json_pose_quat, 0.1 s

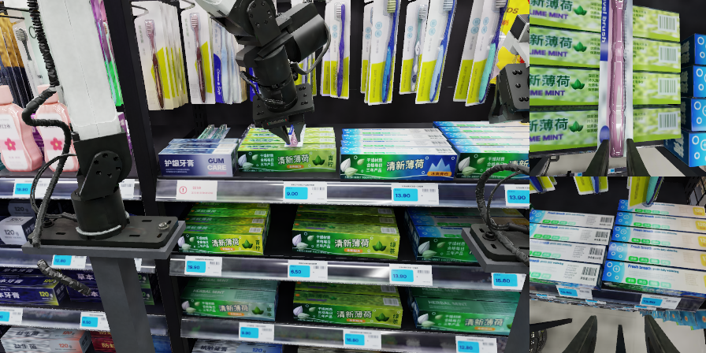R 158 -283 128, 76 8 -65, 11 -99 -1, 42. L 243 45 72, 48 -17 -86, 2 -98 20, 16. Camera -427 1 281, 91 14 -40, 13 -99 -5
{"right": {"position": [0.158, -0.283, 0.128], "rotation": [0.025, -0.906, -0.047, -0.419], "gripper": 0.042}, "left": {"position": [0.243, 0.045, 0.072], "rotation": [0.096, 0.964, 0.034, 0.244], "gripper": 0.016}}

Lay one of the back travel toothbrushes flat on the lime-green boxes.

{"left": {"position": [0.248, 0.043, 0.084], "rotation": [0.095, 0.960, 0.045, 0.260], "gripper": 0.011}}
